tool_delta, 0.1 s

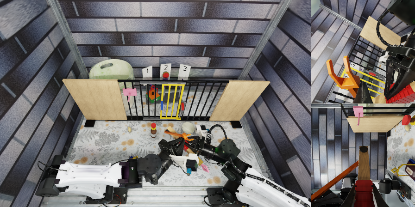R 123 624 304, -92 -1 40, -1 100 0, 23. L 112 540 269, 68 -2 73, 38 87 -33, 0. Camera 886, 1 77 64, 100 -1 0

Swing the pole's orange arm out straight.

R499505501497500501477 L507509508486507491500
